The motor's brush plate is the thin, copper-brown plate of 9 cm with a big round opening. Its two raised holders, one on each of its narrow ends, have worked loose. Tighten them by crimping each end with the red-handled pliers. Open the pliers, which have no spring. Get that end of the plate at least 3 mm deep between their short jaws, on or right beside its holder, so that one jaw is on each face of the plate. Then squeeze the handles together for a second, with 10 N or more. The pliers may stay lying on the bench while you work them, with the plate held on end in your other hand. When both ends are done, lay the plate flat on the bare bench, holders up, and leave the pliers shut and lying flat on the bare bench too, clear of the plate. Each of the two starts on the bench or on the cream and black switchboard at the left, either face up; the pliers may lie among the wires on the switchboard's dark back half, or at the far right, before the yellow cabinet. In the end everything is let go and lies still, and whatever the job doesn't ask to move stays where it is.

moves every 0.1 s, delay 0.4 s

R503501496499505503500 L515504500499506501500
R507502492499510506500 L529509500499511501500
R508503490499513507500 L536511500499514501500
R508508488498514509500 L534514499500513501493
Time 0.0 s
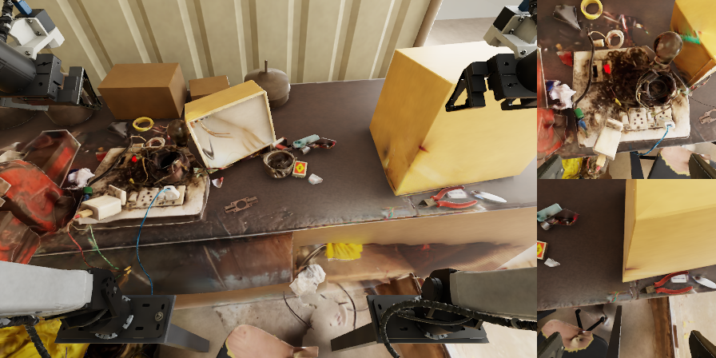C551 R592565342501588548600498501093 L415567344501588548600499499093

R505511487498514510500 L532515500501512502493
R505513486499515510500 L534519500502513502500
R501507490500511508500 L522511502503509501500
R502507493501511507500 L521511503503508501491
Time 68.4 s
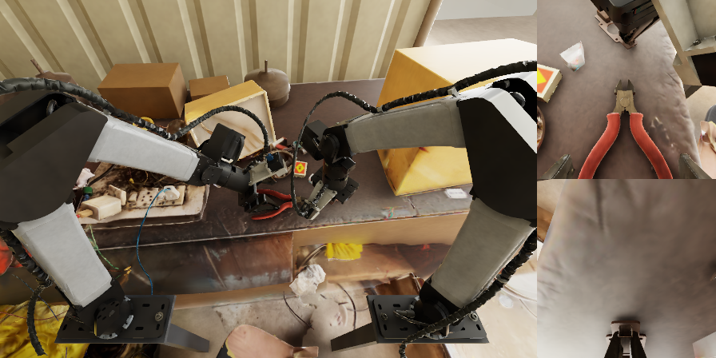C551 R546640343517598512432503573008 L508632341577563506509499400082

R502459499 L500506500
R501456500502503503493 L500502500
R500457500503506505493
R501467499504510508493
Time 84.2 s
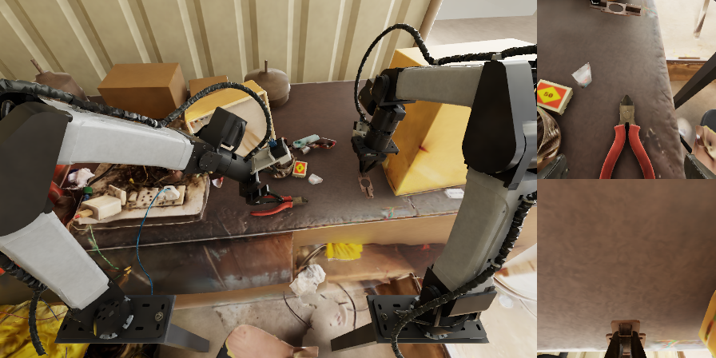C551 R568631360498600490600502506008 L509622341578563506509498400087

R508509503494498497493 L500502499
R508509503495498497493 L500502499
R508506502496499497493 L500502499
R508503502498499498493
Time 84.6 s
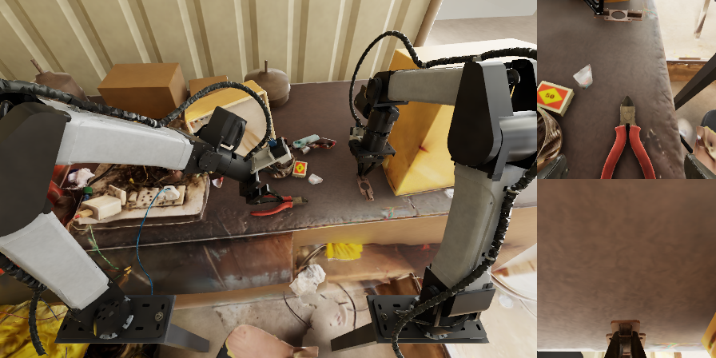C551 R568634360499598482600502508008 L509622342578563507509499400087

R508501503
R507501503
R507501503
R506501503
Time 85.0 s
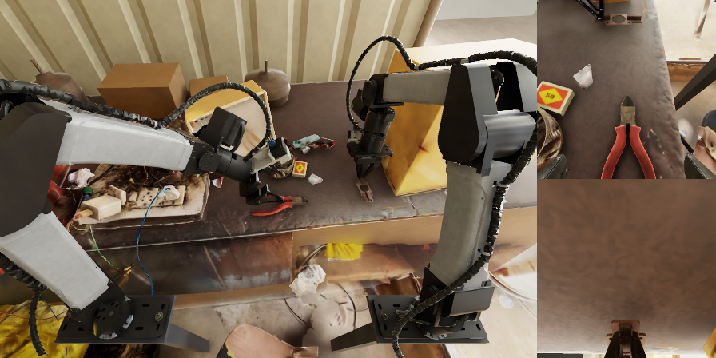C551 R568636360500598478600502509008 L509622341578562507509499400087

R506501503
R504501501
R503501500
hold
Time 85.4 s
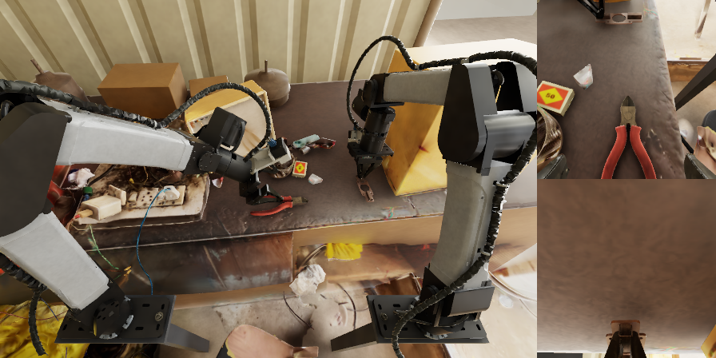C551 R569636360500597478600502510008 L509622342578562507509499400087

hold
hold
hold
R500505500
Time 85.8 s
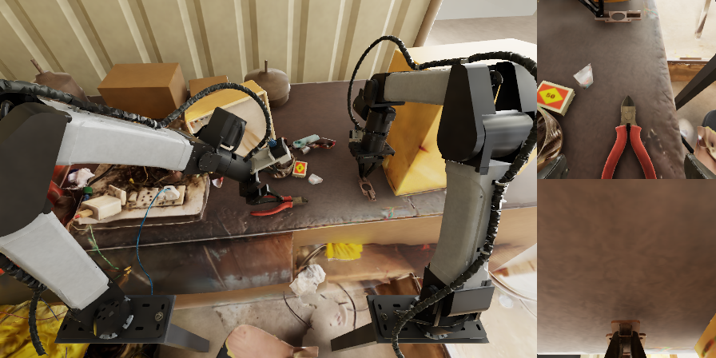C551 R570636360502597477599501510008 L509622342578562507510499400087

R500509500
R499513500
R499516500
R499514499
R499510499
R499506500501500500523
